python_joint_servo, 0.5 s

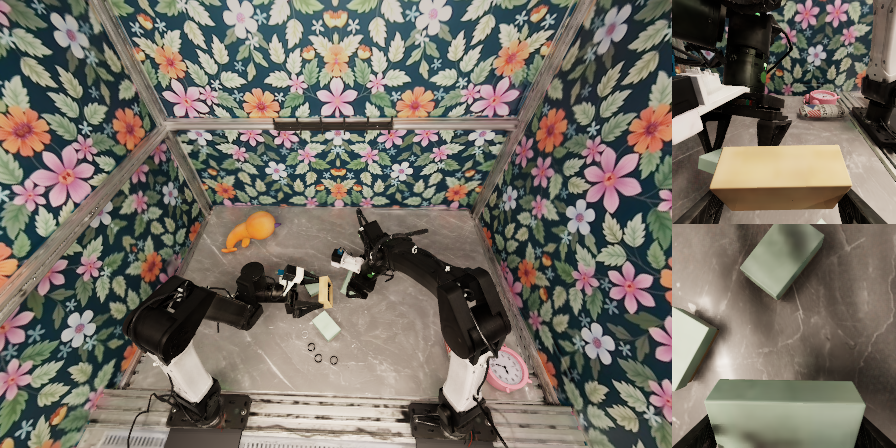R joints 28 107 78 -44 -22 -40, 331 -63 93, 7 45 -89, 95 -31 -9, 82. L joints -22 101 29 66 66 4, 265 33 155, 5 -100 -5, -100 -5 2, 76. Camera -103 -46 853, 67 5 -74, 4 -100 -3
right.servo_j([0.482, 1.862, 1.360, -0.775, -0.375, -0.695])
right.gripper.move(0.082)
left.servo_j([-0.386, 1.764, 0.505, 1.151, 1.144, 0.073])
left.gripper.move(0.076)

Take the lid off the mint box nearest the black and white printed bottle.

right.servo_j([0.554, 2.096, 1.577, -1.079, -0.047, -0.559])
right.gripper.move(0.079)
left.servo_j([-0.386, 1.764, 0.500, 1.151, 1.148, 0.073])
left.gripper.move(0.074)
